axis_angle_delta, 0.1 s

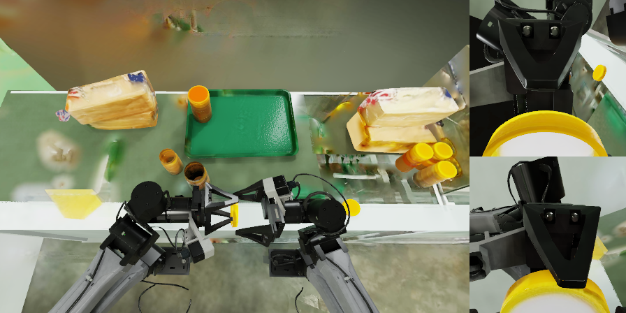R 110 -21 269, -6 100 8, 93 8 -37, 90. L 116 -2 262, 4 -100 -9, -39 7 -92, 69. Camera 19 -2 813, 39 -1 -92, 2 -100 2

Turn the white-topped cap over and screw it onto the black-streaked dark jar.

right position: 0.4 0.4 -0.3; rotation: 0.38 -0.47 -0.80 1.1; gripper: 9.1
left position: 0.2 0.0 0.5; rotation: -0.48 -0.74 0.47 1.3; gripper: 2.8
